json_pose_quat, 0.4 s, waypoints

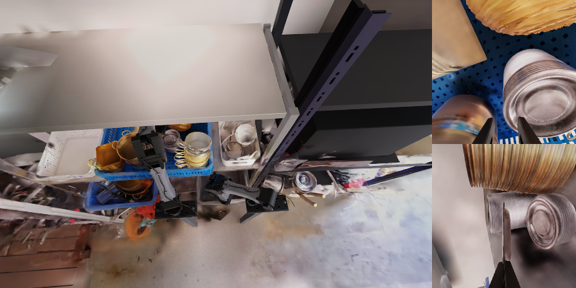R 278 21 -307, 96 7 -27, -27 -4 -96, 2. L 388 304 132, -1 0 -100, -34 -94 1, 26. Camera -148 40 1003, 46 -3 -89, -6 -100 0
{"right": {"position": [0.278, 0.021, -0.307], "rotation": [0.437, -0.591, 0.537, -0.415], "gripper": 0.002}, "left": {"position": [0.388, 0.304, 0.132], "rotation": [0.002, 0.985, -0.171, -0.003], "gripper": 0.026}}

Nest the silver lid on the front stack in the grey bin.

{"right": {"position": [0.274, 0.017, -0.312], "rotation": [0.434, -0.600, 0.532, -0.411], "gripper": 0.000}, "left": {"rotation": [0.003, 0.985, -0.170, -0.003], "gripper": 0.025}}
